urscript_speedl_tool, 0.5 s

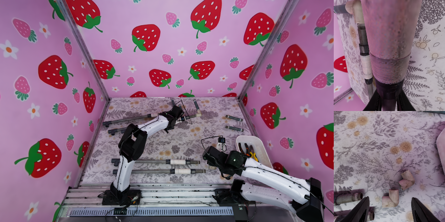R 261 774 310, 12 81 57, 98 -1 -19, 63. L -23 818 579, -18 80 57, 20 60 -77, 21. Camera 894, -1 77 64, 100 2 0

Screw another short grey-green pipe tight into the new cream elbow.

speedl(in_tool([-0.001, 0.000, -0.002, 0.00, 0.00, 0.00]), a=5) # right
rq_move(80) # right
speedl(in_tool([0.000, 0.000, 0.000, 0.00, 0.01, 0.00]), a=5) # left
rq_move(255) # left
